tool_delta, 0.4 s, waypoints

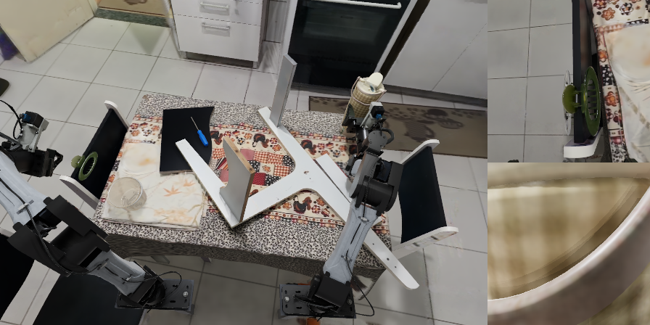R 437 751 685, 5 -19 98, 100 2 -4, 82. L -508 649 405, 1 77 63, 97 14 -19, 64. Camera 891, 2 86 51, 100 -2 0

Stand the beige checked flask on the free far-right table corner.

R498512500497501497459 L464506537486492488501
